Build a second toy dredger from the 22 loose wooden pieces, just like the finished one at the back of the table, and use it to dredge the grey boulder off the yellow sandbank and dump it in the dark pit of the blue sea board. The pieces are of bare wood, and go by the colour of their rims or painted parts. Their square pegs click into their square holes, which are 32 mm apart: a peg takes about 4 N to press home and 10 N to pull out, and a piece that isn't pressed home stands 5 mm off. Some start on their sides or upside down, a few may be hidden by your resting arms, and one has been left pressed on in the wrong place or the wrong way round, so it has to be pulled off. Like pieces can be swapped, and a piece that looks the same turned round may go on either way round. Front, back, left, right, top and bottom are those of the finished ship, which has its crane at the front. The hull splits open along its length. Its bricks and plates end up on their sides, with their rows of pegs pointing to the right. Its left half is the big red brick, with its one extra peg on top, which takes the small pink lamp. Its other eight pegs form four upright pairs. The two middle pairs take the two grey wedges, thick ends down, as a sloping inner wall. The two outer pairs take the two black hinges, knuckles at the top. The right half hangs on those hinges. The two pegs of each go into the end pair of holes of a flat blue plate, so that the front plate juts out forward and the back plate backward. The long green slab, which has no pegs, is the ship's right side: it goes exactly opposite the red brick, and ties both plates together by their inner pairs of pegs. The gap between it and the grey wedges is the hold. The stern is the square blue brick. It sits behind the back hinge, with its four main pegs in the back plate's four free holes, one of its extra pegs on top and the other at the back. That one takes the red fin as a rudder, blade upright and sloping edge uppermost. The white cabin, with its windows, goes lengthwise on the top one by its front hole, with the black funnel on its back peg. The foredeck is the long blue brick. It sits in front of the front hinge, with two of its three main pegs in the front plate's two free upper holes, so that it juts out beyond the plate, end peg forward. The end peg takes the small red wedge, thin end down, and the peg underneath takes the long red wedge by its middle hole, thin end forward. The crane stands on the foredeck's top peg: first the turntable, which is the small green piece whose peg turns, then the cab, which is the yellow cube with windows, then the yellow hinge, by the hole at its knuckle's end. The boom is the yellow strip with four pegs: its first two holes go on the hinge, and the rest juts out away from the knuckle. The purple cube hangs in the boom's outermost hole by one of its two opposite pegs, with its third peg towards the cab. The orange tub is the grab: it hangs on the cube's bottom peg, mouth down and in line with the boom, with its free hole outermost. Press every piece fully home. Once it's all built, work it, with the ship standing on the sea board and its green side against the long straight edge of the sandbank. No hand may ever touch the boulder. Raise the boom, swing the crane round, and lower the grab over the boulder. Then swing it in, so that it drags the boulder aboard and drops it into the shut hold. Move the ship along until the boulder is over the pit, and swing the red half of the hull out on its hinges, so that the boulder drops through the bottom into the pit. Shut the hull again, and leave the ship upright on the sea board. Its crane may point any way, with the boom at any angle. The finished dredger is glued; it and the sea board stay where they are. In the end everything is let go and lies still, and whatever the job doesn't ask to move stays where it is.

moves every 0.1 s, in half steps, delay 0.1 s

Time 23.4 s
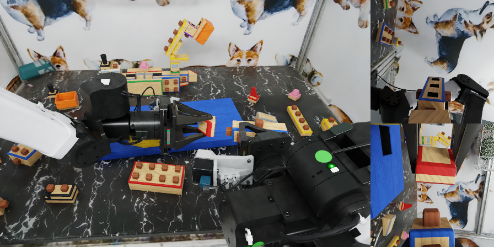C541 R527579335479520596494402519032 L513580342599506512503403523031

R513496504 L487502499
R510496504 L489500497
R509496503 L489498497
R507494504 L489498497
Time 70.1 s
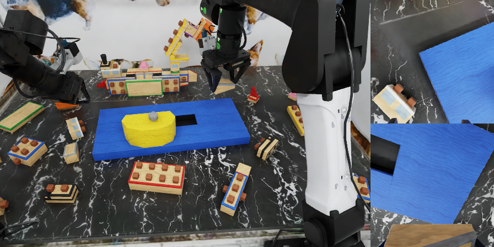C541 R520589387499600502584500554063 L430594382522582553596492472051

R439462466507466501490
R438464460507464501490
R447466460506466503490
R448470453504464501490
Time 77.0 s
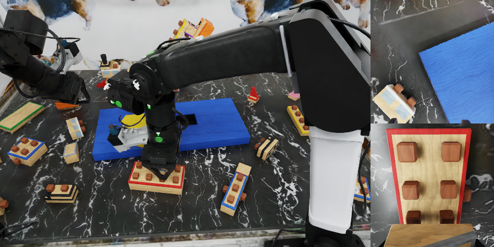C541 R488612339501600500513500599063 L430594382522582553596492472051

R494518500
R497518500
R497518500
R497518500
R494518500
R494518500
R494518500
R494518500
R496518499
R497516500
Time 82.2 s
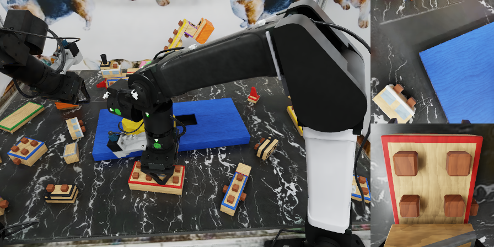C541 R487617339501600500512500599063 L430594382522582553596492472051

R522544488494500486490
R527546487493500485490
R529546487491500483490
R532548484491500483490
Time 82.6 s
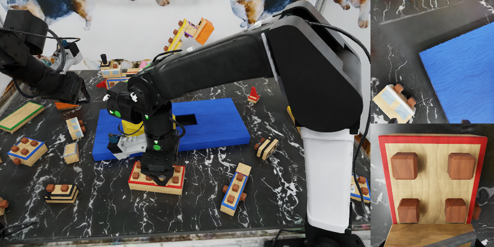C541 R488618339502600500512500599063 L430594382522582553596492472051

R536554482490500482490
R538558481490500479490
R538558481490500479490
R539558482490500479490
R539558482490500479490
R538558481490500479490
R539558482490500479490
R538558481490500479490
R539558482490500479490
R539558482490500479490
R538558481490500479490
R538558481490500479490
R539558482490500479490
R532548484490500482490
R525538488493500485490
R520528491494500489490
R514520494496500493490
R507510496499500496490
R500500500500500500490
R500500500500500500521
R501500499500500500521
R500500500500500500519
hold
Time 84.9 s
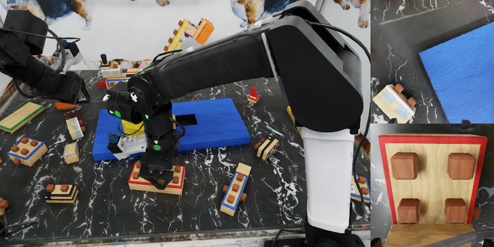C541 R488618339502600500512500599083 L430594382522582553596492472051

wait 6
R500482500 L494500489493510510507
R500464500 L488500478489520520507
R500446500 L485508469484532529511
R499432501 L481518465479536533508
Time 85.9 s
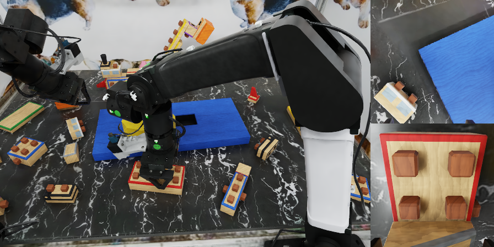C541 R487615339502600500512500599083 L430594380521585548593498463062

R500416500 L478530459475540534511
R503402497 L478534457474540536507
R506418497 L481524465479530527500
R513416493 L481522465481532526508
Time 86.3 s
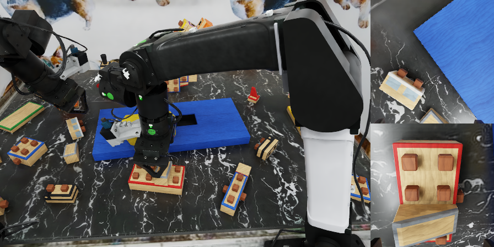C541 R485605340501600500512499599083 L428597376516592537586505449070

R522412488 L482522464479536524508
R518424490 L481526459476542527500
R514446491 L479528455474546527500
R518470490 L479528452472548526500
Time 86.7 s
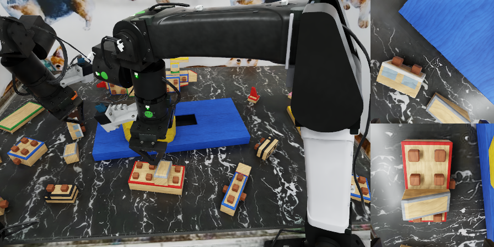C541 R486597340502600500512500599083 L426601372511596526575509434078

R514474491 L479526452471548525500
R508474494 L479526452469548523500
R506474497 L479524452469546520500
R504474496 L485520458475536515500
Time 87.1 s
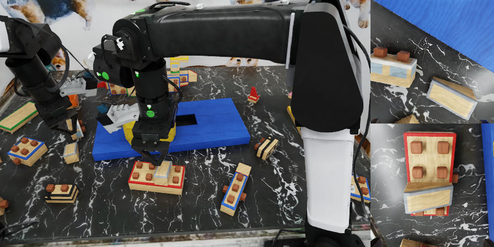C541 R487597339504600499512501599083 L423605367505599512555507417078

R503476497 L487516462479530513500
R501476499 L490514468482524510500
R501476499 L491518469483520509500
R501476499 L491520469482518507500
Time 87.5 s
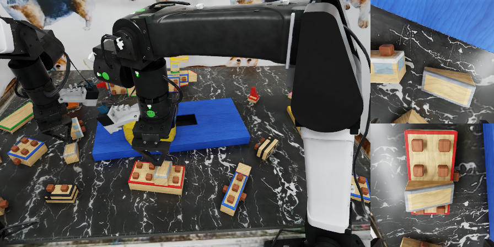C541 R487597339505600498512501599083 L422607365502600507546505411078

R501476499 L491520469482518507500
R501476499 L491522466480516506500
R501476499 L491520466482514505500
R500478500 L492516468483510503500
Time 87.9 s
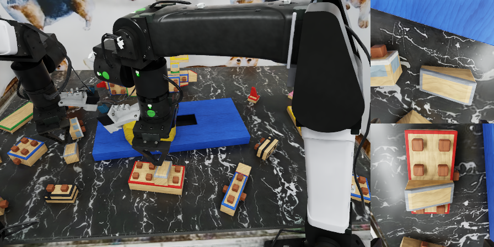C541 R487595339503600499512500599083 L421608364501600505540504408078

R500486500 L494514469486506503500
L497512469486504503500
L497512469486502503500
L497510472486502503500
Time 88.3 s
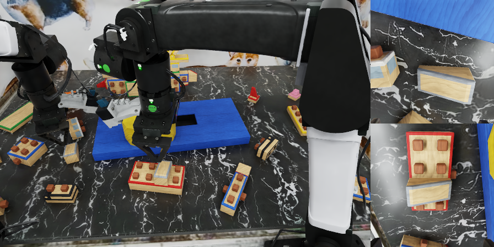C541 R487593339502600500512500599083 L421609364500600504538504408078

L495510473486502503500
L495510473486502503500
L495510473487502502500
L495510473487502502500
L497510472487502502500
L497510472487502502500
L497510472487502502500
L497510472487502502500
L497510472487502502500
L498510473487502502500
L498508476487500502500
L497504483492500500500
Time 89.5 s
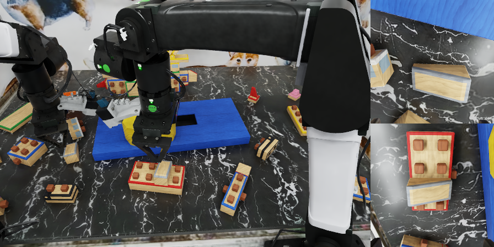C541 R487593339502600500512500599083 L421609362500600501538501407078

L498504487493500502500
L498502490
L498502490
L497502492
L498502493
L500502492
L500502492
L498502493
L500526494497502500500
L501544499496504499500
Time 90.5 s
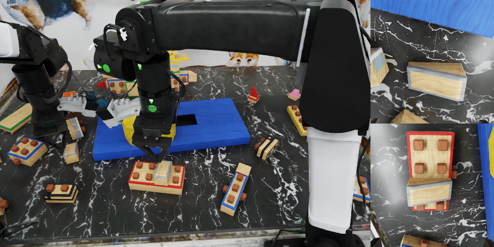C541 R487593339502600500512500599083 L421610361500600500538500407078

L504556501496506499500
L504544510
L506534511
L504528510
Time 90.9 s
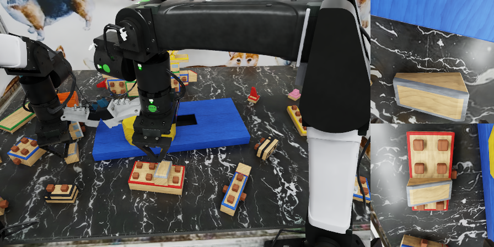C541 R487593339502600500512500599083 L420618360499600497536498407078

L504528507
L506526506
L506522506
L504520504
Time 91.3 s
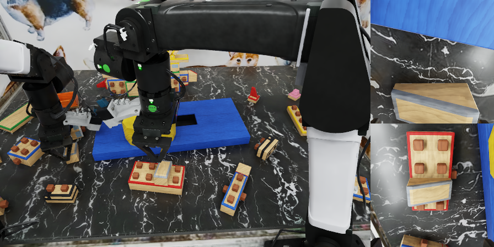C541 R487593339502600500512500599083 L420621361499600498536498407078

L506522503
L504520501
L504516501
L506512503
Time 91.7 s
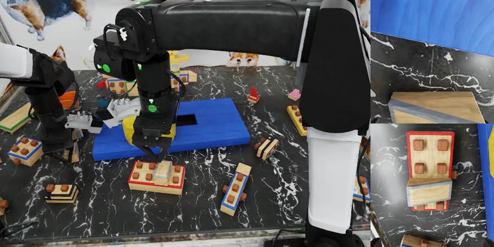C541 R487593339502600500512500599083 L420624361499600498536498407078

L504508501
L506508500
L506506497
L506506497
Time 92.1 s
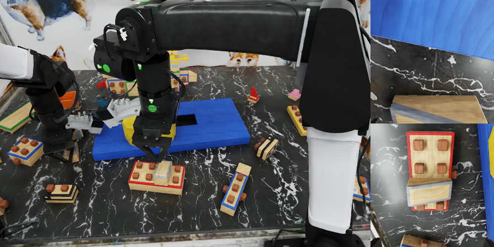C541 R487593339502600500512500599083 L421624361499600498535499406078

L506506497
L506506497
L506506497
L506506497
L506504497
L506504497
L506504497
L506504497
L506504497
L504504499
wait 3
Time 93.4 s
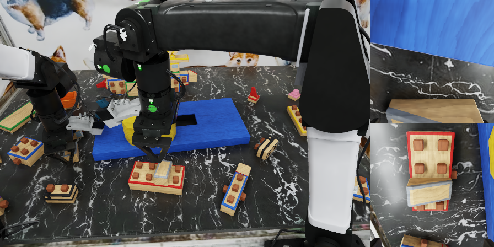C541 R487594339502600500512500599083 L421625361500600498535498406078

hold
L501500499500500500460
L500500500500500500460
L500500500500500500460
L500498500500500500460
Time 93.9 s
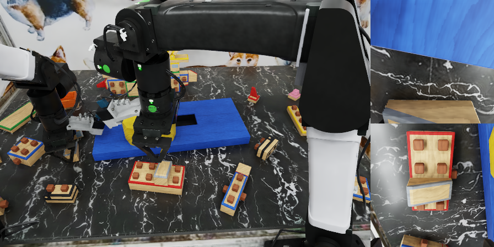C541 R487594339502600500512500599083 L421625361500600498535498406063

L500498500500500500460
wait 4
R517486519501510501500 L500490500
R535470539501520504500 L500480500
R542462546501524504500 L500474500
R556454551503532506500 L500460503
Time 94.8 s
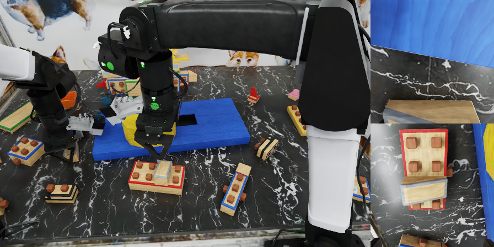C541 R491594343502600499518501598083 L421624360500600497535497406063

R560446547506534508500 L500446506
R553442540507530510500 L500442506
R557444536509532511500 L507424507
R559452531507532510500 L514408508504502499490
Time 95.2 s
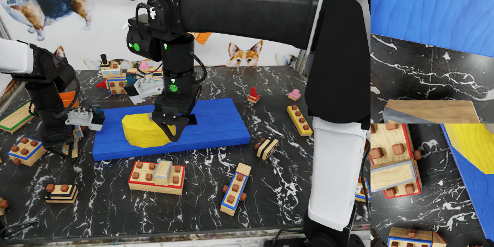C541 R500589352500600501534499594083 L422618362500600496535497406063

R561458531506532508500 L520398511504504499490
R567462529506534508500 L534400502503508500490
R568466527506534508500 L545406491500510500490
R567466523506534508500 L552414484499510501490
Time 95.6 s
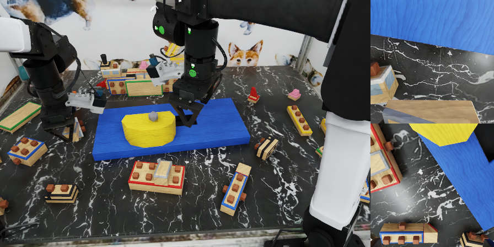C541 R509587358498600502548499588083 L427606365500600499529499404063

R564466523507534510500 L556422479499510501490
R564468520507534510500 L560430475497508503490
R561470517509532508500 L562440473497508503490
R561470517510534510500 L565450471497510503490
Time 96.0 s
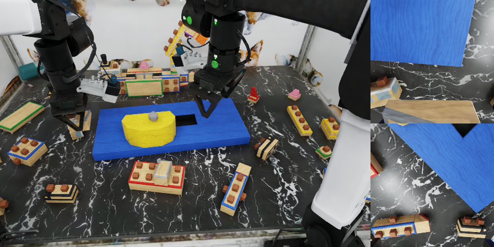C541 R521584363497600504563499577083 L440595363501600500518500402063

R561472517511534508500 L564460468496510504490
R563474516511534508500 L564468468496510504490
R561476514513534510500 L567476465496510504490
R561478512513534510500 L567482462499510504490
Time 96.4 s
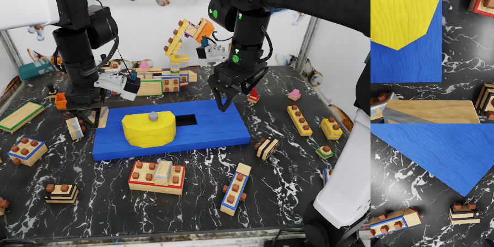C541 R530583365496600506574499567083 L451591359500600499509499400063

R560478510513534510500 L564486462499510504490
R558486509514532508500 L564494462500512503490
R558494506514532508500 L564500462500510503490
R557500505513532507500 L563504464501510501490
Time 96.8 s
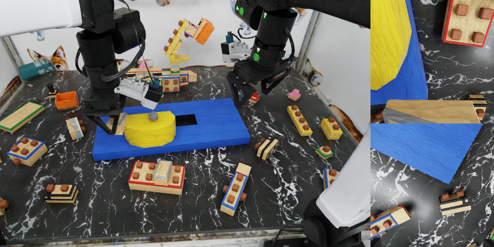C541 R542585365496599509585499553083 L465591350499600497497497400063

R534492508513524507500 L560516464503510503490
R513484510513514507500 L556526465504508501490
R499480507511506505500 L552534469506506500490
R499482504510504504500 L534530482
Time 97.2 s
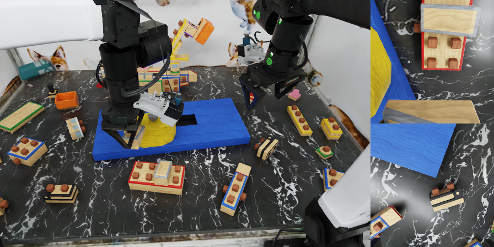C541 R545585366495599511588499547083 L474595342498600497488496401063

R499482501510504504500 L521532495506498500490
R499482501510504504500 L513532501506496500490
R499480501509504503500 L507536501
R499480501509504503500 L507530501504498499490
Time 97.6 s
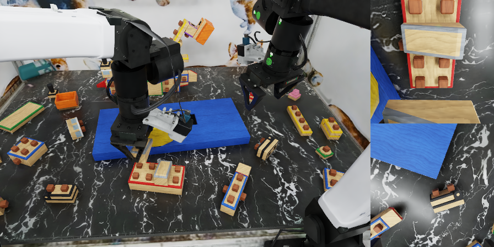C541 R545586366495599511588499547083 L475600340497600496487496401063

R499480501509504503500 L509524503506498497490
R500480503509504503500 L509518506506498497490
R500480503509504503500 L509514506506498497490
R499480501509504503500 L509512503506498497490
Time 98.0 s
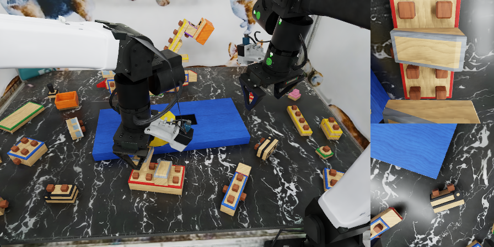C541 R545586366495599511588499547083 L476604340497600497486496401063

R499480501509504503500 L507514501506498497490
R499480501509504503500 L504512501
R500480503509504503500 L504506504506496497490
R500480503509504503500 L504498507506496497490
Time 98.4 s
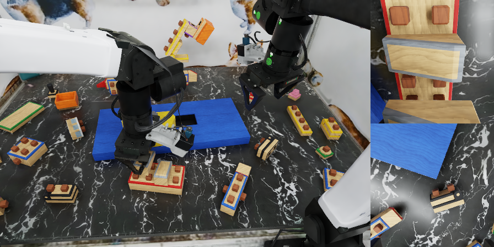C541 R545585366495599512588499547083 L476607339497600497485496401063

R500482503509504503500 L504494507504496499490
R499482501509504503500 L503494506504496499490
R500484503509504503500 L503494506
R500484503509504503500 L503494506
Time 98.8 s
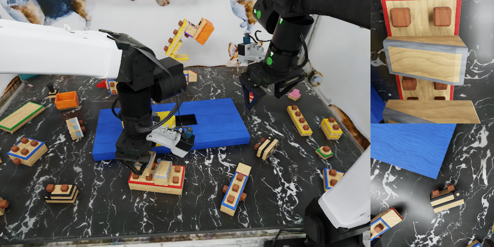C541 R545585366495599512589499547083 L477607339497600497486497401063

R500486503507502501500 L503494506
R499486501506502503500 L503494506
R499486501506502503500 L503494506
R499488501506502503500 L503494506
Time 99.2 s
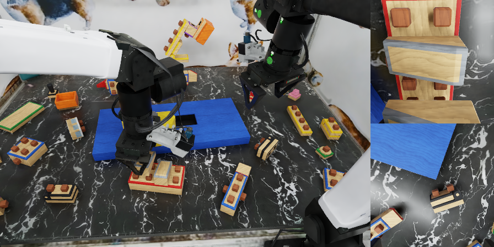C541 R545585366495599513589499546083 L477607339498600497486497401063

R499486501506502503500 L502494507
R500488503506502503500 L500494506
R500488503506502503500 L500494506
R500488503507502501500 L500494506
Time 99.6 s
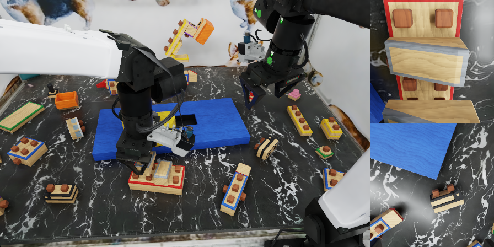C541 R545585366494599513589499546083 L477607339498600497487497401063

R500486503507502501500 L500494506
R500488503507502501500 L500494506
R501486501507502501500 L500494506
R501488501506502500500 L500494506
R501488501504502501500 L501494504
R501488501504502501500 L501494504
R501488501506502500500 L500494503
R501488501504502501500 L501496501
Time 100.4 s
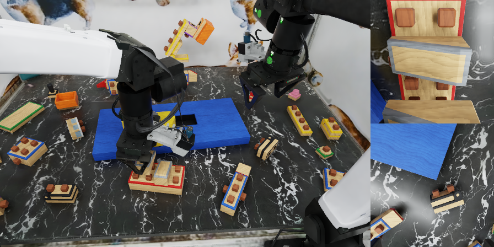C541 R545585366494599513589499546083 L477607340498600498487498401063

R501488501504502501500 L501496501
R501488501504502501500 L501496501
R501488501504502501500 L501496501
R501488501504502501500 L499500504
R501488501504502501500 L497502506
R500488500504502501500 L497514506
R500488503 L497522503
R500492503 L497528500
R500494503 L494528497
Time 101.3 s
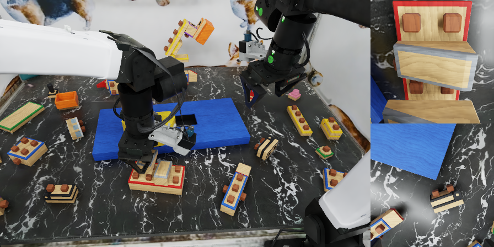C541 R545584366494599514589499546083 L478608340499600500487499401063

R500496503 L499524496
R500496503 L501524496
R500496503 L501528496
R500496503 L500534494
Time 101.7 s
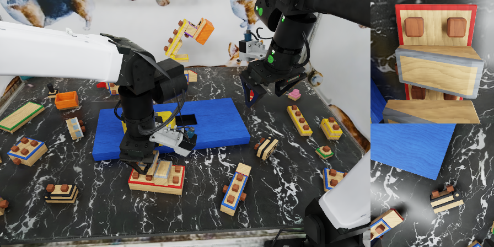C541 R545584366494599514589499546083 L479609341501600501487501401063

R500496503 L496534493496502504490
R499496501 L494534492494502506490
L496532490494502506490
L497526492496502504490
